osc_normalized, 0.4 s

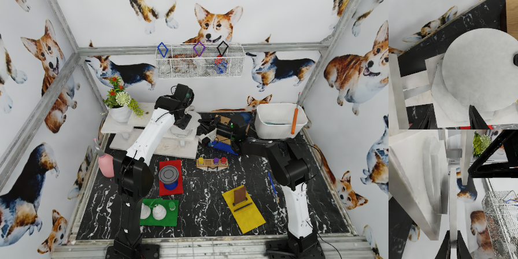R 507 28 192, 49 87 -1, 2 0 100, 7. L 485 130 234, 57 4 -82, -40 -85 -33, 44. Camera -129 67 884, 65 -1 -76, -3 -100 -1

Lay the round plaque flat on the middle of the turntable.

[0.000, 0.000, -0.002, 0.000, 0.000, 0.000, 1.00, 0.000, 0.000, 0.000, 0.000, 0.000, 0.000, 0.04]
